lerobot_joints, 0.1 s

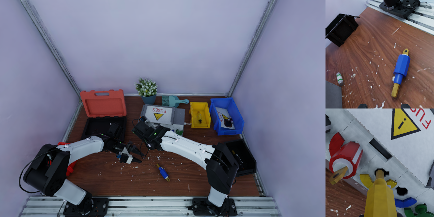R joints 56 100 82 -47 39 10, 311 -38 171, 70 -9 -71, 39 -78 49, 26. L joints -24 91 46 -28 69 107, 191 50 124, -27 -90 -34, -73 42 -54, 31. Camera -117 -69 877, 64 1 -77, 0 -100 -1
{"right_j1.pos": 55.8, "right_j2.pos": 99.8, "right_j3.pos": 81.8, "right_j4.pos": -47.4, "right_j5.pos": 39.0, "right_j6.pos": 10.0, "right_grip.pos": 28, "left_j1.pos": -23.6, "left_j2.pos": 91.1, "left_j3.pos": 45.8, "left_j4.pos": -27.8, "left_j5.pos": 69.3, "left_j6.pos": 106.8, "left_grip.pos": 34}

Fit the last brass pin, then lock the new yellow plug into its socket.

{"right_j1.pos": 55.2, "right_j2.pos": 100.2, "right_j3.pos": 80.4, "right_j4.pos": -45.7, "right_j5.pos": 39.3, "right_j6.pos": 8.4, "right_grip.pos": 16, "left_j1.pos": -23.6, "left_j2.pos": 91.1, "left_j3.pos": 45.8, "left_j4.pos": -27.8, "left_j5.pos": 69.3, "left_j6.pos": 106.8, "left_grip.pos": 35}
